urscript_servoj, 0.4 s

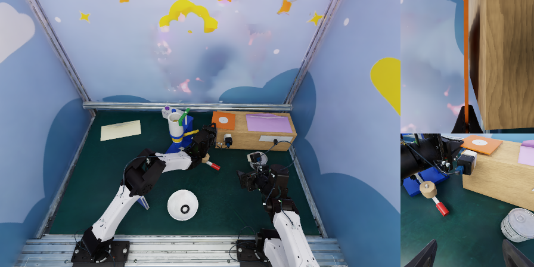R joints -4 44 20 -9 -23 -15, 276 -262 148, 81 33 -48, 37 -93 0, 79. L joints -46 144 100 41 -24 89, 524 -134 150, 93 -37 -4, -3 2 -100, 3. Camera -131 -47 880, 63 -2 -77, -1 -100 2
servoj([-0.0707, 0.7630, 0.3549, -0.1526, -0.4100, -0.2554]) # right
rq_move(42) # right
servoj([-0.7948, 2.5106, 1.7526, 0.7107, -0.4234, 1.5467]) # left
rq_move(247) # left

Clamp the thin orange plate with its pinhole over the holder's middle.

rq_move(39) # right
servoj([-0.8045, 2.4674, 1.7113, 0.6776, -0.4092, 1.5454]) # left
rq_move(255) # left
